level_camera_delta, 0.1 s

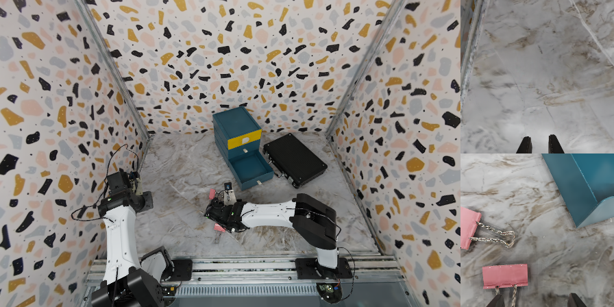R 0 801 375, -1 69 73, 99 -8 8, 46. L -349 714 335, -12 89 44, 96 0 27, 11. Camera 877, 0 77 64, 100 1 0

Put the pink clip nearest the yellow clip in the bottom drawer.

R475507482490492506499 L500500500500500500499
